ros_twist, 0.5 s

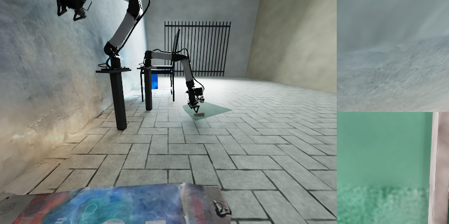R -450 -238 49, -18 -20 -96, -58 82 -7, 91. L 269 274 720, 83 0 -55, 0 -100 -1, 92. Camera -600 1002 467, 29 -89 -34, -95 -31 1

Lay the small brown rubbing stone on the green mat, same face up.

right_twist: {linear: {x: 0.006, y: 0.012, z: 0.082}, angular: {x: 0.00, y: 0.02, z: -0.01}}
right_gripper: {position: 0.092}
left_twist: {linear: {x: 0.000, y: 0.000, z: 0.000}, angular: {x: 0.00, y: 0.00, z: 0.00}}
left_gripper: {position: 0.092}
